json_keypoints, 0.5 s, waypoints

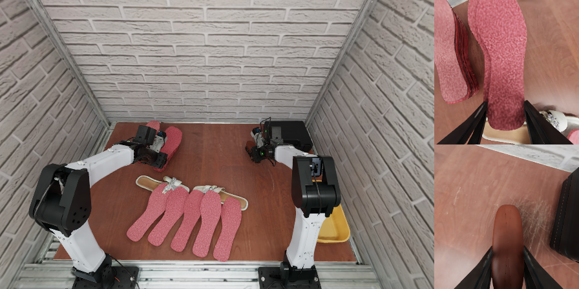R 511 -252 51, 57 23 -79, 37 -93 0, 43. L 441 202 84, 47 -7 -88, -34 -93 -11, 56. Camera -52 -57 802, 63 -1 -78, 0 -100 1
{"right": {"points": [442.3, -279.9, 144.9, 499.4, -223.0, 50.6, 522.8, -281.2, 50.5]}, "left": {"points": [385.1, 210.2, 190.1, 428.0, 166.3, 80.2, 454.1, 237.4, 88.4]}}

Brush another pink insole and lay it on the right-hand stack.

{"right": {"points": [442.9, -280.3, 144.9, 502.0, -229.7, 50.5, 520.1, -274.6, 50.1]}, "left": {"points": [391.3, 214.2, 190.6, 442.4, 177.5, 83.3, 462.3, 239.2, 91.6]}}
